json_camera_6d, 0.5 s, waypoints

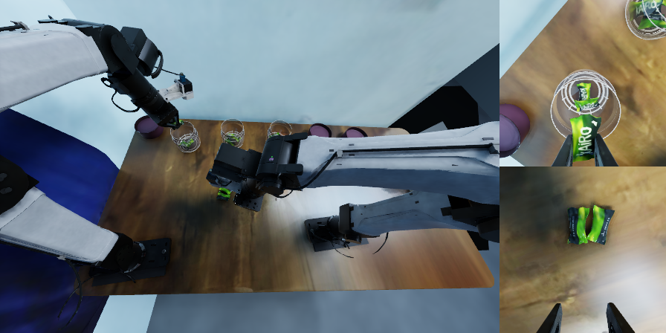R -15 87 454, -25 38 89, 27 -86 44, 43. L -245 -140 487, 8 28 96, 71 65 -25, 21. Camera 520, 6 -43 -90
{"right": {"position": [-0.015, 0.087, 0.454], "rotation": [-0.931, -0.348, -0.110, 0.268, -0.855, 0.444], "gripper": 0.043}, "left": {"position": [-0.245, -0.140, 0.487], "rotation": [0.695, -0.704, 0.148, 0.715, 0.653, -0.251], "gripper": 0.021}}

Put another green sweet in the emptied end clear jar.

{"right": {"position": [-0.019, 0.085, 0.456], "rotation": [-0.928, -0.357, -0.110, 0.278, -0.855, 0.437], "gripper": 0.043}, "left": {"position": [-0.243, -0.139, 0.490], "rotation": [0.695, -0.706, 0.141, 0.713, 0.648, -0.270], "gripper": 0.005}}
